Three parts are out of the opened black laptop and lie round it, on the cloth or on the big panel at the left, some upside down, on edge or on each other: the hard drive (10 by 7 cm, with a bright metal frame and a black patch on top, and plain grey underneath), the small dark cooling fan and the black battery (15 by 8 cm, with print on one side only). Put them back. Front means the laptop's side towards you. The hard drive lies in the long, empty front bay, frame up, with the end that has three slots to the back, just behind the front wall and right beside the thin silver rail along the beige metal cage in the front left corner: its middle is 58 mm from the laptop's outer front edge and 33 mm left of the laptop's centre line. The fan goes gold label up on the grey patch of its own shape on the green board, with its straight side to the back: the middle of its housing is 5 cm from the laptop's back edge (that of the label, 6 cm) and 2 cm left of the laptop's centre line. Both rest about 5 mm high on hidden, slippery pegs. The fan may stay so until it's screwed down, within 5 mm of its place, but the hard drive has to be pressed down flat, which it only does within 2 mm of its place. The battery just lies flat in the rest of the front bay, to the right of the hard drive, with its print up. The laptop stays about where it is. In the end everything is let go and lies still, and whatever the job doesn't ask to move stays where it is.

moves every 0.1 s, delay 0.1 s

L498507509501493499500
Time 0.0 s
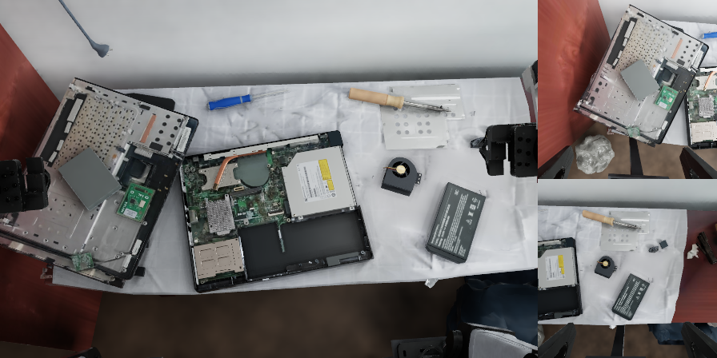C569 R584668326496588548600499509095 L408668312494590543599500513094

L497514518502486498500
L499533531502476495500
L502547541501470494500
L503558547501467493500
L503561550502465494500
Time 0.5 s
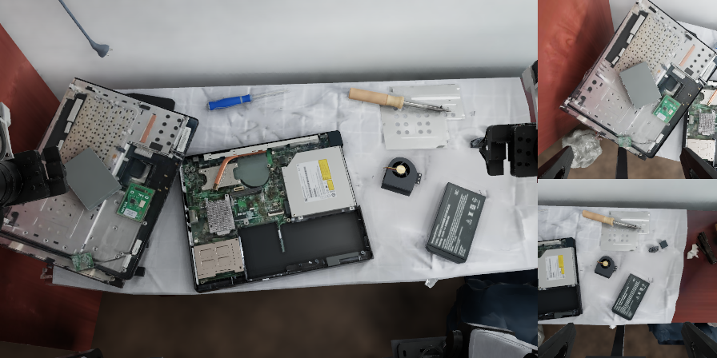C569 R584668326496588548600499509095 L410680319491592537595497531094

L503560548503466496500
L504559546503467497500
L504547535502475499500
L503538524501482500500
L500518513502489501500
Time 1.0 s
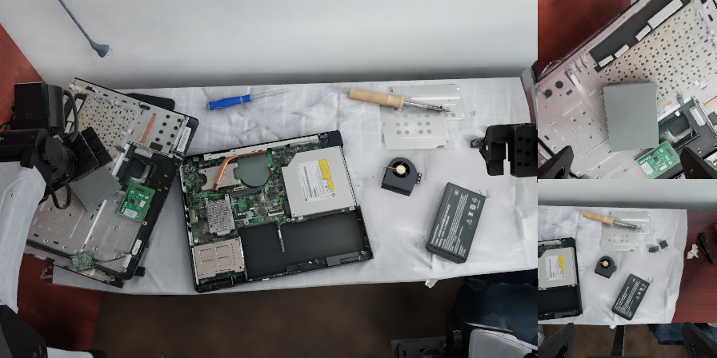C569 R584668326496588548600499509095 L414706333484595527580496560094

L497506507502493501500
L496501504502495501500
L497501502501497501500
L497502501500497502500
L497502500
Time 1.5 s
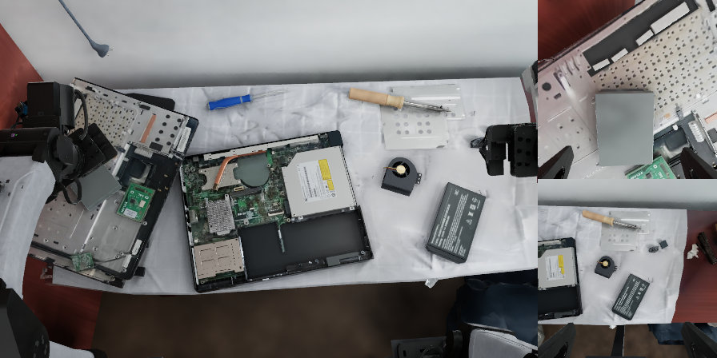C569 R584668326496588548600499509095 L414709335482594528576495565094

L498502500
L499502500
hold
hold
hold
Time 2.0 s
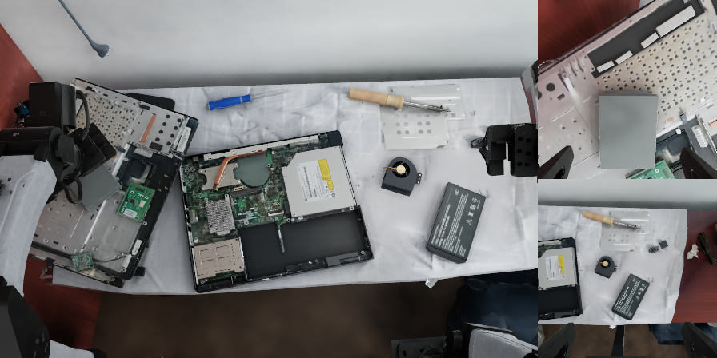C569 R584668326496588548600499509095 L413709335480594527575496566094

hold
L499508506
L497516512501501501500
L495527515500501502500
L494533515
L494529510499501502500
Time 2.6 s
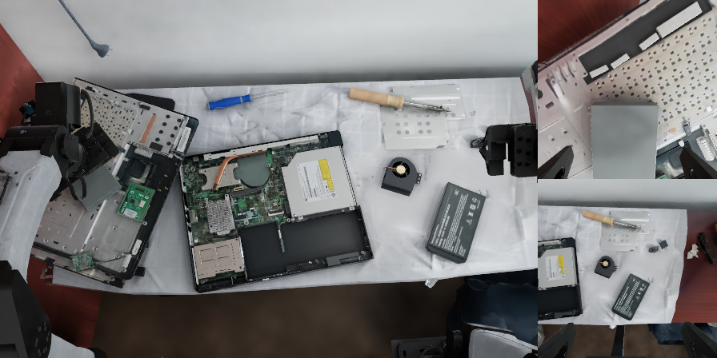C569 R584668326496588548600499509095 L413717338480594526575498567094

L495521506499501501500
L496509504
L497503502
L497501500
L497502499
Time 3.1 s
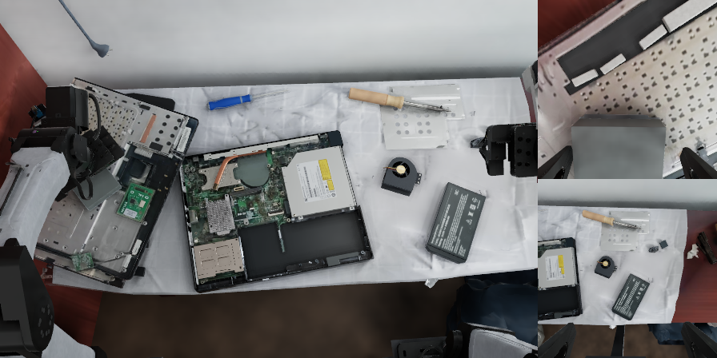C569 R584668326496588548600499509095 L412722340479594525575499566094

L497502498
L497502498
L497501498
L497500499
hold
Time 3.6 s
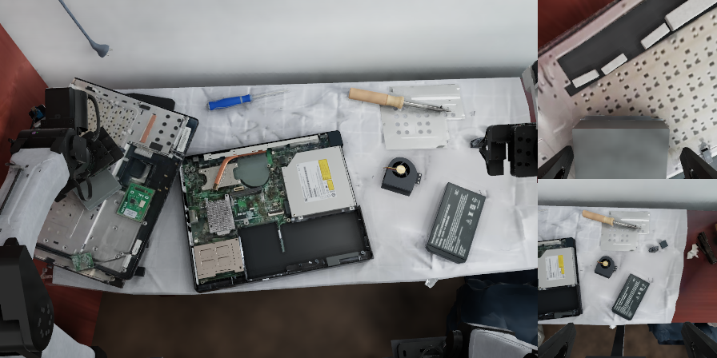C569 R584668326496588548600499509095 L412722340479595525575499566094

hold
hold
L501500500500500500460
L501500500500500500460
L501500500500500500460
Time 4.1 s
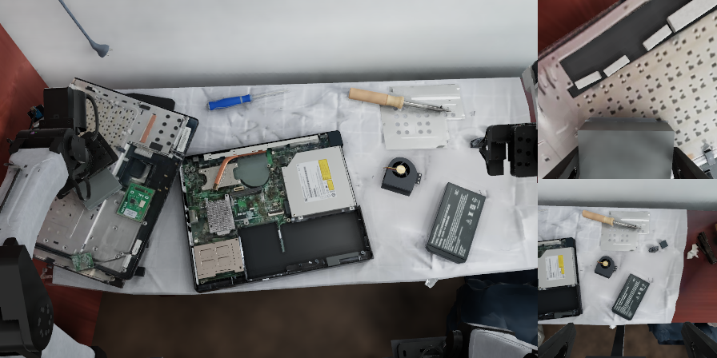C569 R584668326496588548600499509095 L411722340479595525575500566075

L501500500500500500460
L501500500500500500460
L501500500500500500460
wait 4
R492499506504505506500 L501493498499499499490
R484498511508509513500 L502487496
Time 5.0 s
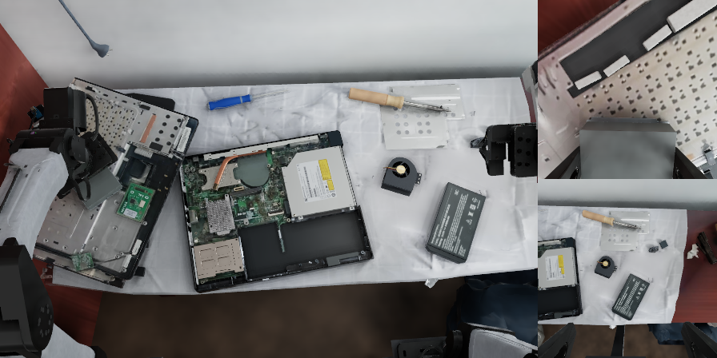C569 R584668326496588548600500509095 L411722340479594525575500566074

R468501514512513523500 L512475501504497493490
R452500516516515531500 L521462507510495487490
R441500515517515537500 L542455514521492475490
R439498516516515541500 L562451518530491466490
R439497518512513544500 L575454515532492459490
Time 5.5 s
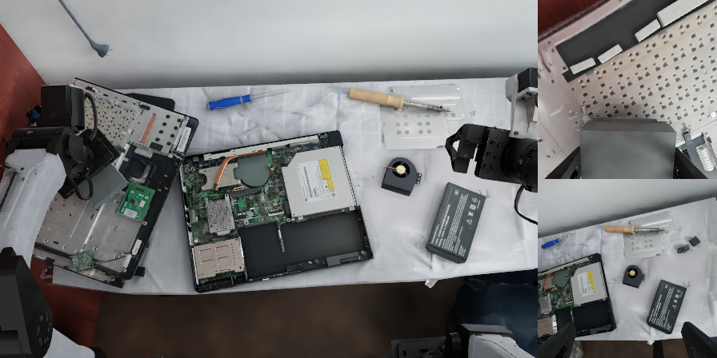C569 R570673328481580557596526495095 L417717339488595530571487569074

R439496519510512545500 L579462512529494455490
R438494518506509546500 L579464512525497452490
R437493516504506547500 L579461514523500451490
R438491514501504547500 L580456514520504450490
R437491512498501547500 L580451513519507450490
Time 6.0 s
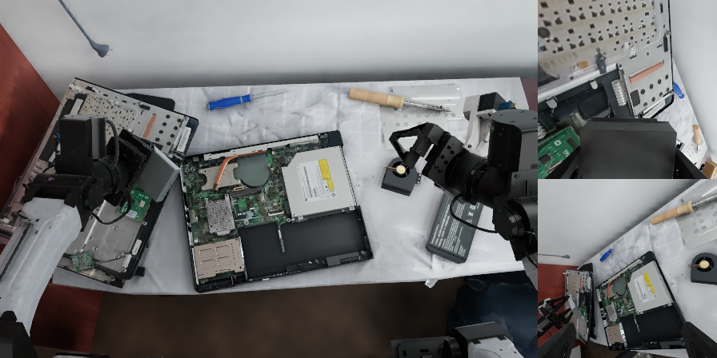C569 R547679331450561562567572482095 L446712339531578555545437564074

R437490511494498546500 L580449510516511450490
R437489510492496545500 L580447506513514451490
R438491509489493543500 L580446504510518452490
R438493507486490541500 L579450502507522454490
R440493506485488538500 L576457498504525458490
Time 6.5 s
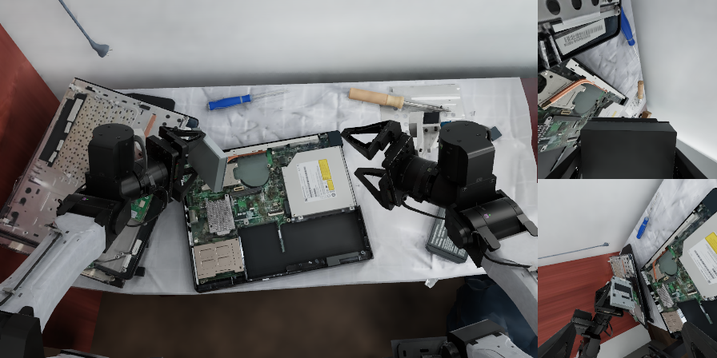C569 R528685333426543552530590468095 L471706341567550555515418556074

R442493505485487535500 L573460495502528462490
R455496503488489526500 L559464496502524471490
R467499501491491518500 L547466500504519478490
R481493499497494511500 L529461502508513484490
R488490498501495508500 L517462503509509488490
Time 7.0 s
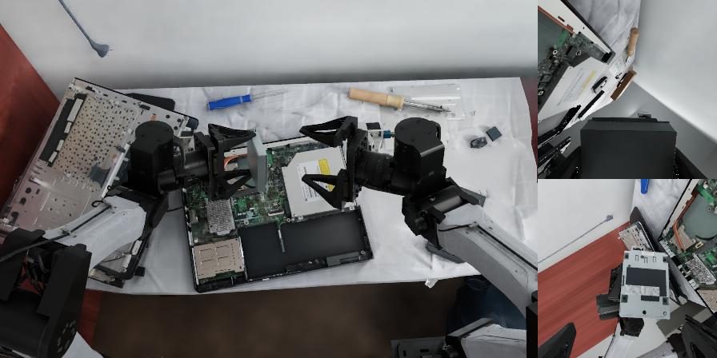C569 R511691336411529536507586449095 L493707341590528535500422562074

R493489497503496505500 L510466501509507492490
R494492497503497504500 L507471501508506493490
R495495497502497502500 L506474501508505494490
R495496497502497502500 L506475501508505495490
R496498497 L506478501507504496490
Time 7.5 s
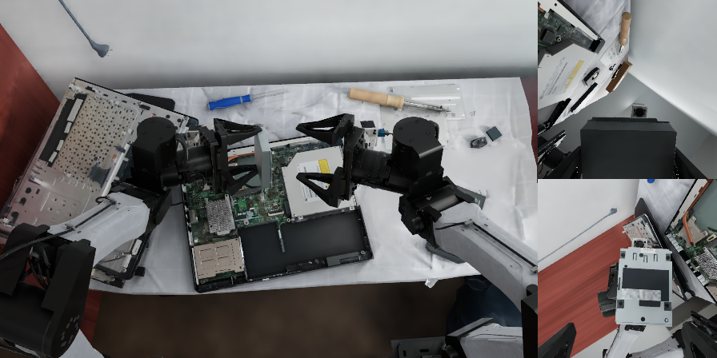C569 R510689336409525534504586449095 L495703341592522532498420560074

R498498498 L504484501506502497490
L501492500503501498490
L500498499
hold
hold
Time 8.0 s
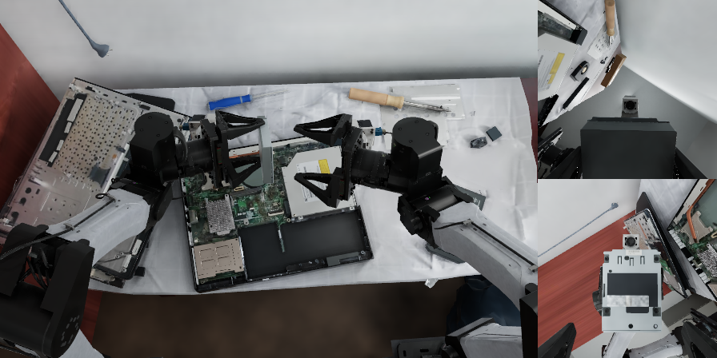C569 R509688335408523532504587451095 L497697342594516530497417555074

hold
L499502500
L499502500
L499502500
L499502500
L499502500
hold
R491501505501500501500 L499502500
R483502509502499503500
R474506513501498503500
R469504516501499503500 L500502499
R474496516503500503500
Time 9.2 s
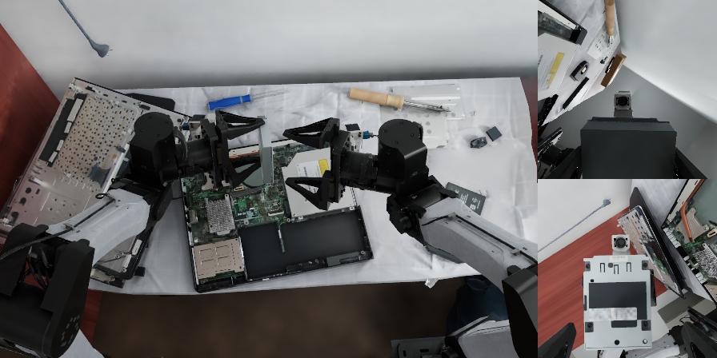C569 R504694336407524528506585448095 L497697342594516530497417555074

R480491514504501503500
R490489511504502502500
R492488508504501502500 L502500497
R493488506503501502500 L502499497
R493488506503501502500 L502499497
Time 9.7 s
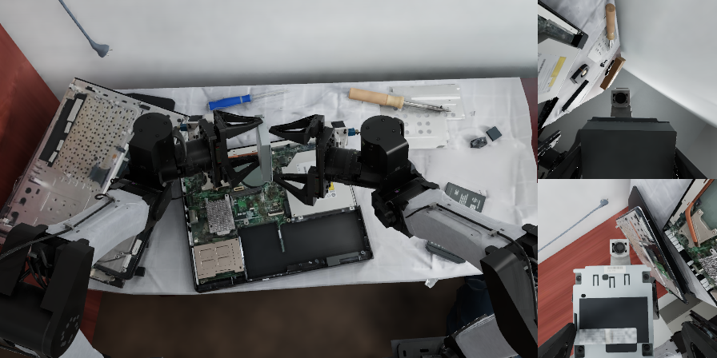C569 R499695338407524528506585448095 L496698342593517532496417556074

R493489505503500502500 L502499497
R494489505503500502500 L502499497
R494490504503500502500 L502499497
R495491503503500502500 L502499497
R496491502503500502500 L503499496
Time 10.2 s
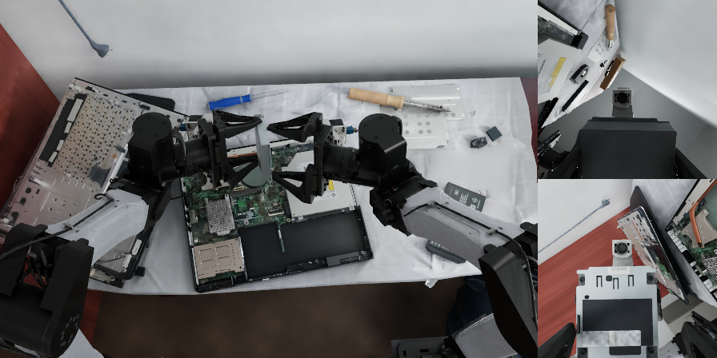C569 R498695339407523528505585448095 L495698343593517532496417556074

R497491502503500502500 L504499496
R498492502503500501500 L504499496
R498492501503500501500 L504500496
R498493501503500501500 L504500495
R500497500 L502501498
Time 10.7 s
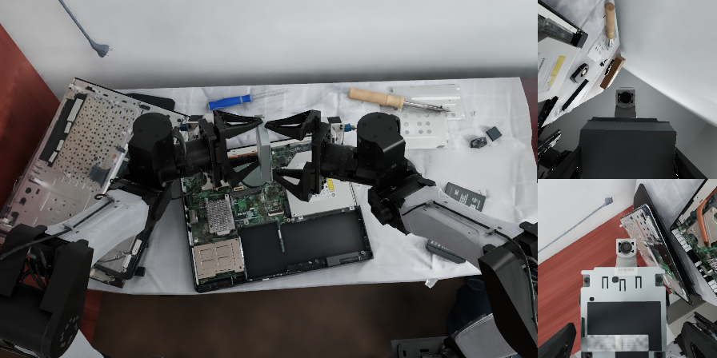C569 R497692339406521528504587450095 L497698341594517530497417556074

R506508501 L494501506
R506508501 L494500506
R506508500 L494500506
R506508500 L495500505
R505508499 L497500504
R504507498 L497500504
R503506499 L497500504
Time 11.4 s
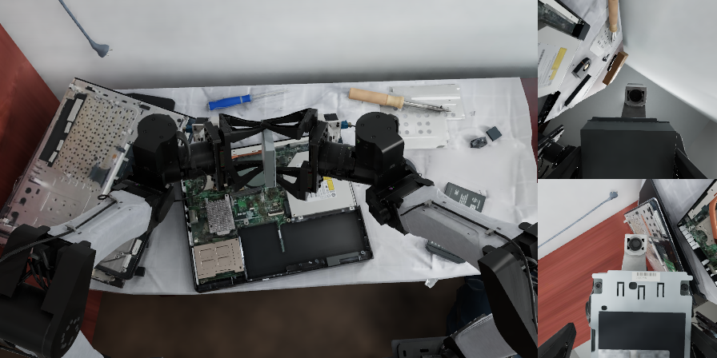C569 R496691339406520528504587451095 L498698340594517528498417556074

R503504500 L497500504
R503503500 L498500504
R502503500 L499500503
R501502499 L500500502
L500500502
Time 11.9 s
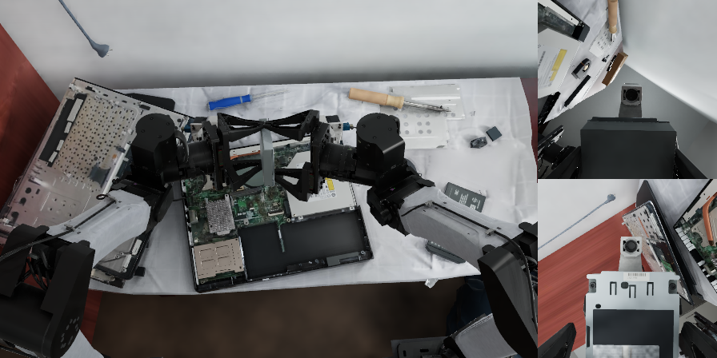C569 R497692339406521528504587451095 L497698341594517529498417556074

L500500502
hold
hold
R500498500
hold
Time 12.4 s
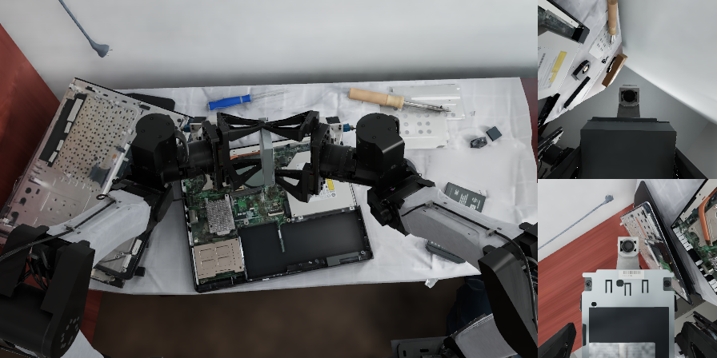C569 R497693339407522528505586450095 L497698341594517530497417556074

R499499500500500500460
R499499500500500500460
R500499500500500500460
R500499500500500501460
R500499500500500500460
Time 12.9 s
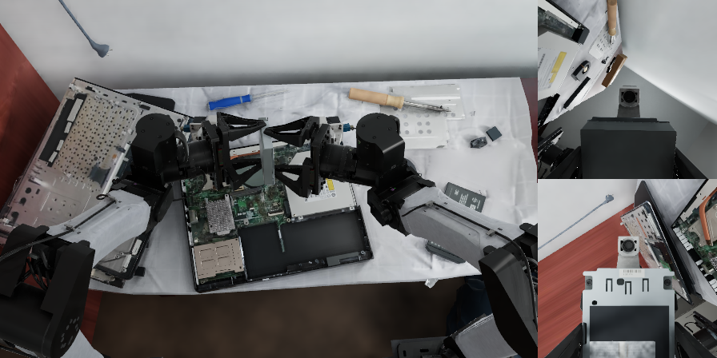C569 R497693338407522528505586450074 L497698341594517530497417556074

R499499500500500500460
hold
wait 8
L500500500500501500519
L500500499500501500519
L491501494500502501518
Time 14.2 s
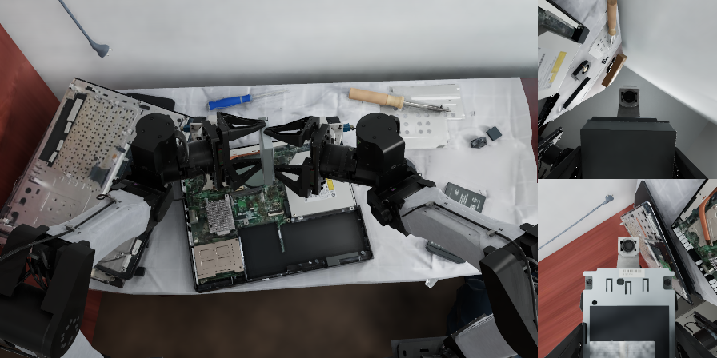C569 R497693339407522529505586449074 L497698341594517530497417555083

R499497500 L481503489498503502500
R501497500 L461506483498500505500
R503498499502499501490 L446509477499498509500
R508504495501500496490 L442509474503494519500
R514510490501501491490 L445509474507492528500
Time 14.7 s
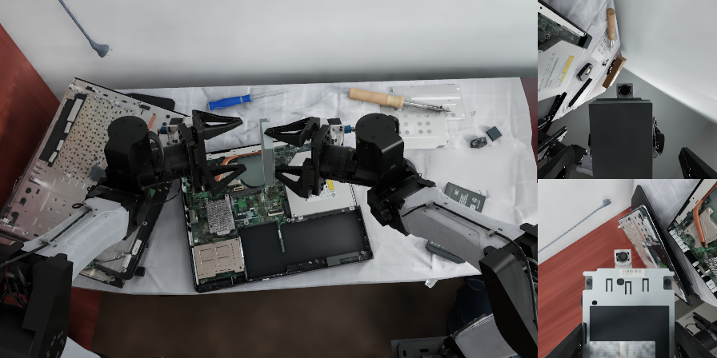C569 R497694339407524529506585448074 L482695339592520535499414552092

R514519483502502483490 L449513470507493536500
R513529479502503476490 L448521467504494542500
R508536476503501471490 L446525467500499546500
R505541472503499467490 L445524465498503549500
R504540473504496465490 L445522461495510550500
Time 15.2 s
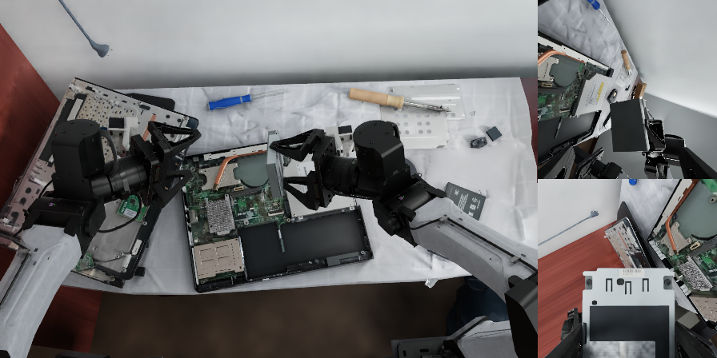C569 R500699333415541533522584451074 L466690332576545547529412539092

R505533477507495464490 L444522454491515550500
R506526479510493464490 L445518451487522548500
R507525479511492463490 L446517448484526546500
R508526478511489462490 L457517459483523535500
R509527479512488461490 L468514468485517526500
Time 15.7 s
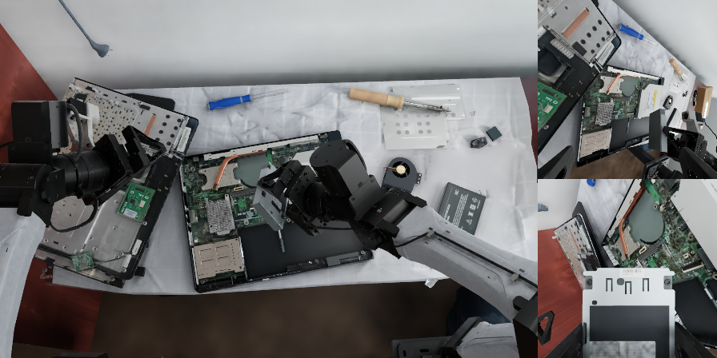C569 R498709322435569531559572463074 L448687326548579539575440529092

R509530481512486459490 L480513473487511515500
R510535481512485457490 L488511476489507509500
R511536481513483456490 L492510478490504506500
R513534481514482456490 L495509481491503504500
R511530482515480457490 L496508484492502503500
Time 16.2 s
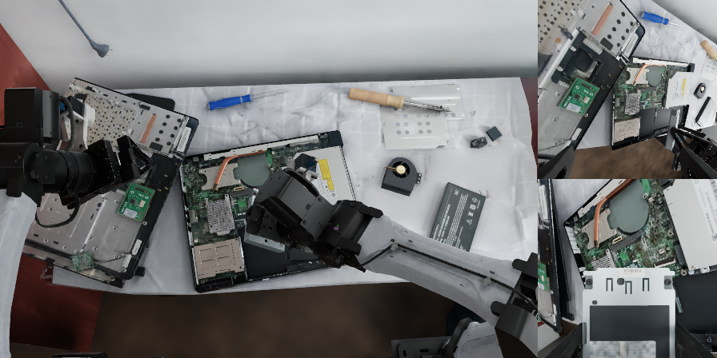C569 R495717312462586534590543490074 L442688323538587530586454523092

R508528484516479458490 L496507485492502502500
R506531487514482465490 L497506486493501502500
R505534490511485471490 L497505489494500501500
R510534494507492479490 L499503492496500501500
R511530498504496486490 L500501495
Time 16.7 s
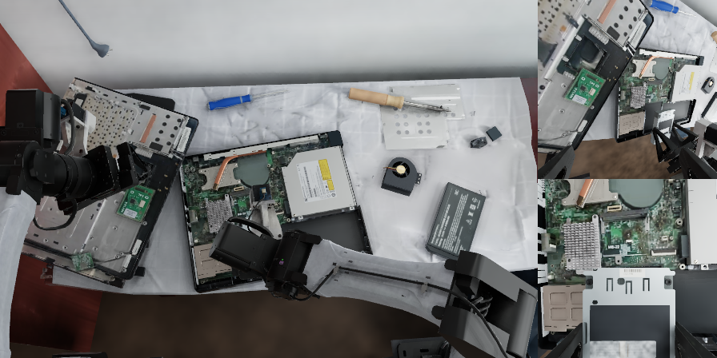C569 R492728303485590541598507518074 L441690320537590524587458524092

R511520501503499491490 L500500498
R510514502502500493490
R511513501502500493490
R511514500501500493490
R511514500501500492490
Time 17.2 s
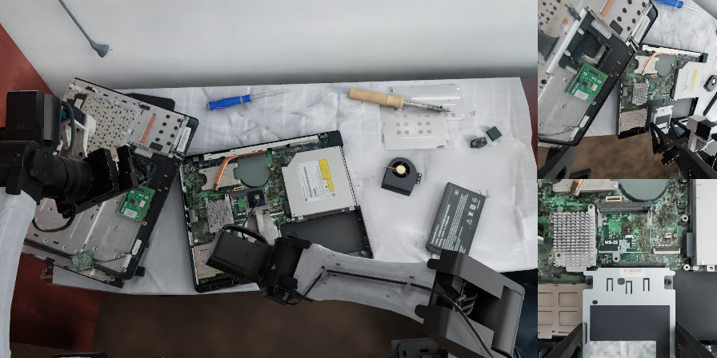C569 R491731303488590543598504521074 L441690319537590522588458525092

R512514500501500492490
R511513499501500493490
R509508499500500495490
R505503499
R502500499
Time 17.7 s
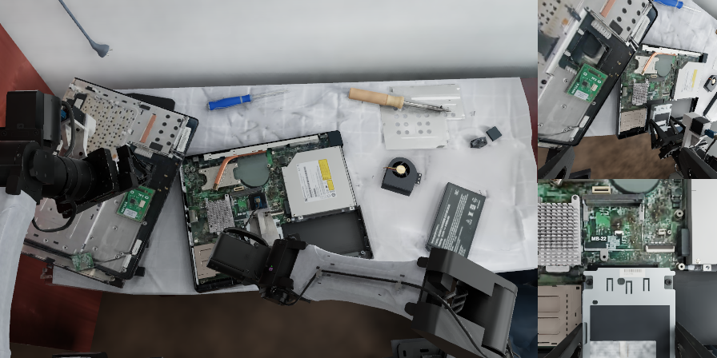C569 R494734304493590543598498521074 L441690319537590522588458525092

R502500499
hold
hold
hold
hold
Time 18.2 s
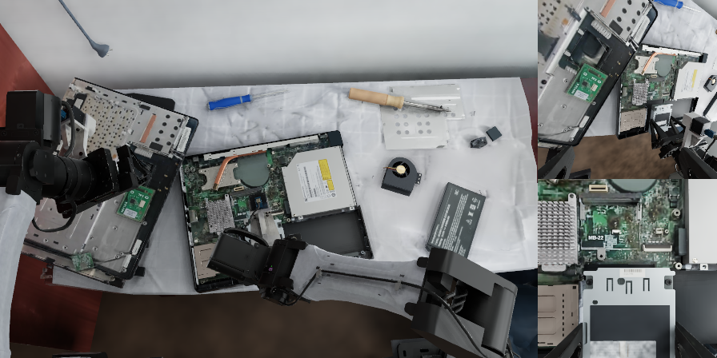C569 R495734303494590543598497521074 L441690319537590522588458525092

hold
R497500500
R495500501
R493499502
R490498504501499502490
R490499504
R491501503
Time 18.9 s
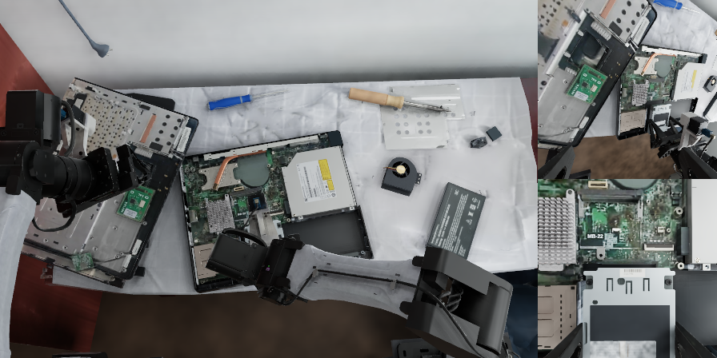C569 R494735303495590543598496521074 L441690319537590523588458525092

R491503503
R493505503
R494503502
R495502502
R496501501
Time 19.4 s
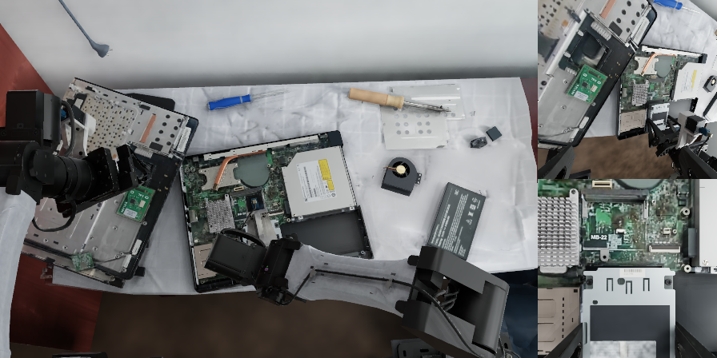C569 R493736304494590544598497522074 L441690319537590523588458525092

R496501501
R497501501
R497501501
R497501501
R498502501
R499501500
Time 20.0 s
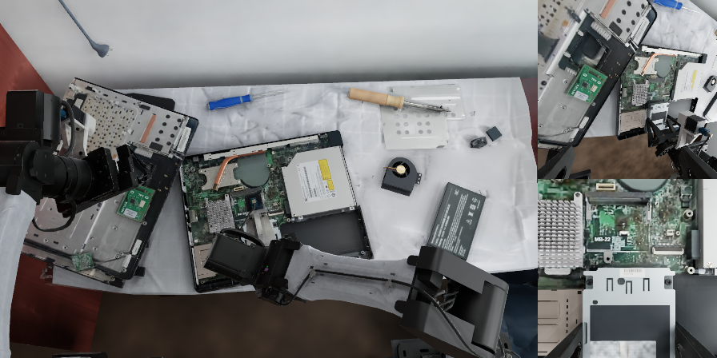C569 R492737304492589544598498522074 L441690319537590523588458525092

hold
hold
hold
R500500500499500500514
R500500500499500500510
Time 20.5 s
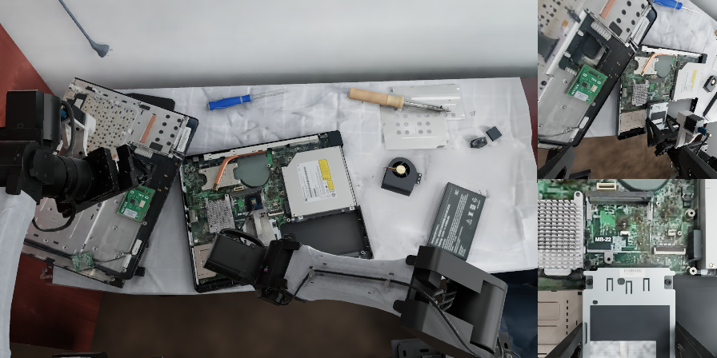C569 R492737304492589544598498522074 L441690319537590523588458525092

R500500500499500500509
R496501499
R496501499
R496501499
R498497498498500501500
R500494498498500500500
R498485499
R496477500499500501500
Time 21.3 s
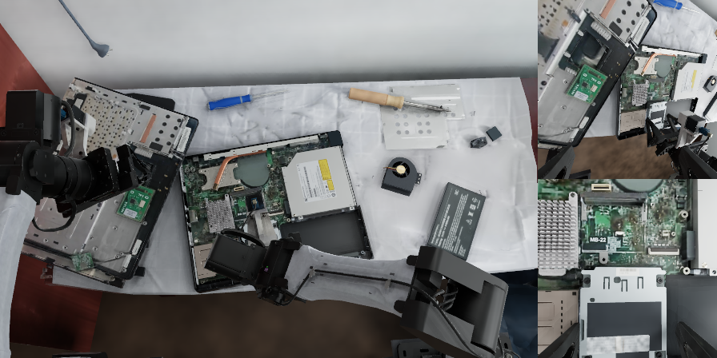C569 R493736304494590544598496522084 L441690319537590523588458525092

R498479500
R505485499
R509490498
R509490498
R508489499
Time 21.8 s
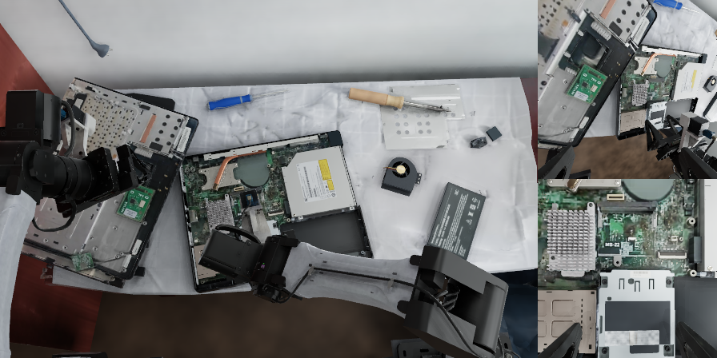C569 R490734304491590543598499522084 L441690319537590523588458525092

R507489499
R506490500
R503491501
R502495501
R501499501
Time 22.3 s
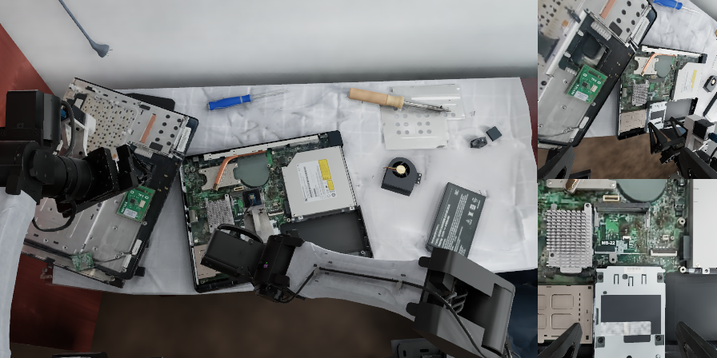C569 R492731304492590543598498522084 L441690319537590523588458525092

hold
hold
hold
R502502498494500498486
R505504494488499497486
